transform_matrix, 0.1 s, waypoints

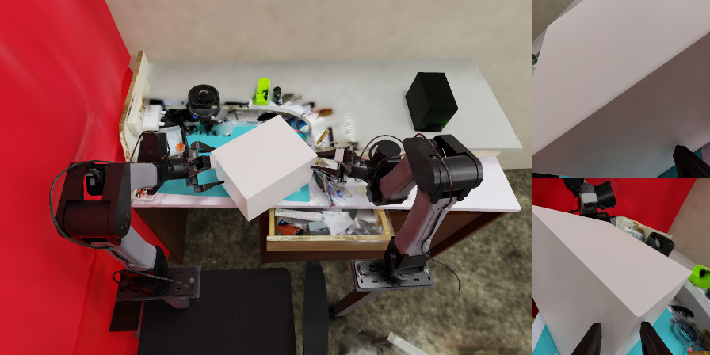R 289 -122 119, 25 97 -2, 91 -23 36, 34. L 303 159 84, 28 -88 -38, -90 -10 -43, 91. Camera -191 45 861, 50 -3 -86, -4 -100 1
right matrix: -0.341 0.907 0.249 0.289 0.104 -0.226 0.968 -0.122 0.934 0.356 -0.017 0.119; gripper: 0.034
left matrix: -0.342 -0.896 0.285 0.303 -0.464 -0.103 -0.880 0.159 0.817 -0.433 -0.381 0.084; gripper: 0.091

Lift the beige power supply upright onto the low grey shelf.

right matrix: -0.354 0.922 0.158 0.290 0.067 -0.144 0.987 -0.097 0.933 0.361 -0.011 0.122; gripper: 0.033
left matrix: -0.465 -0.834 0.298 0.344 -0.446 -0.069 -0.892 0.169 0.764 -0.548 -0.340 0.100
